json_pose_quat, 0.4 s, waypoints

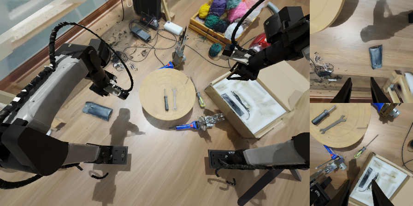R 352 -248 332, 13 25 -96, 89 -46 0, 39. L 292 285 259, 0 6 -100, -89 45 3, 35. Camera 77 57 762, 31 3 -95, 3 -100 -2
{"right": {"position": [0.352, -0.248, 0.332], "rotation": [0.072, -0.847, -0.513, -0.120], "gripper": 0.039}, "left": {"position": [0.292, 0.285, 0.259], "rotation": [0.018, -0.522, 0.852, 0.027], "gripper": 0.035}}

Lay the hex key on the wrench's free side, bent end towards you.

{"right": {"position": [0.370, -0.209, 0.301], "rotation": [0.075, -0.739, -0.665, -0.072], "gripper": 0.038}, "left": {"position": [0.289, 0.306, 0.258], "rotation": [-0.003, -0.553, 0.833, 0.007], "gripper": 0.036}}
